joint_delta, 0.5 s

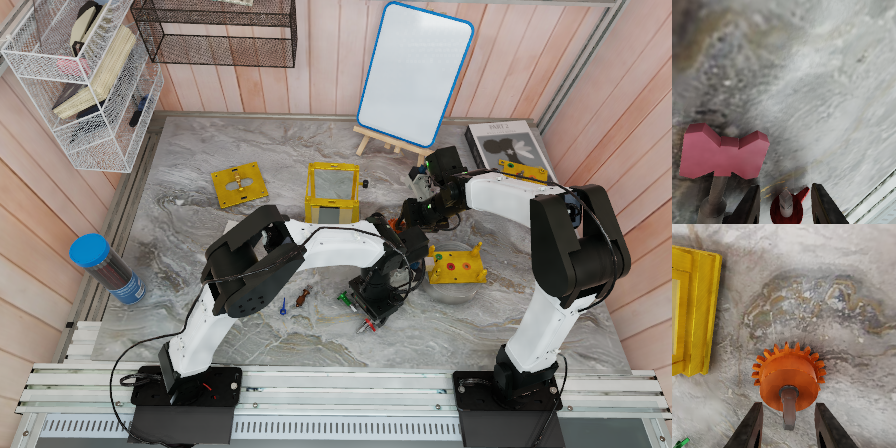R joints 17 105 64 -30 -19 10, 354 -136 49, 19 41 -89, 21 -91 -37, 31. L joints -62 123 87 -56 15 -6, 145 -60 18, -25 -9 -96, -79 -55 26, 33. Camera -151 41 839, 54 -2 -84, 1 -100 2

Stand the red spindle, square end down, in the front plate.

R500500501500500500501 L497499489504505511476
